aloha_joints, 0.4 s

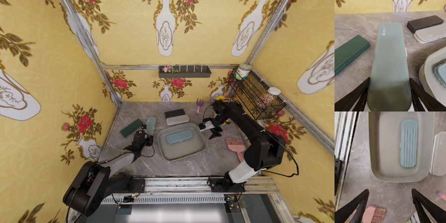R joints 8 98 88 -83 -20 -99, 285 -208 173, -10 33 -94, 96 27 0, 89. L joints -20 73 20 14 -9 -7, 315 221 71, 78 -12 -62, -14 -99 1, 75. Camera -59 61 800, 65 0 -76, 0 -100 -1
[-0.344, 1.267, 0.352, 0.241, -0.150, -0.129, 0.83, 0.132, 1.710, 1.540, -1.457, -0.354, -1.725, 0.99]

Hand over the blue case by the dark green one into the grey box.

[-0.528, 0.953, 0.579, -0.327, 0.019, 0.021, 0.38, 0.132, 1.710, 1.540, -1.457, -0.354, -1.725, 0.99]
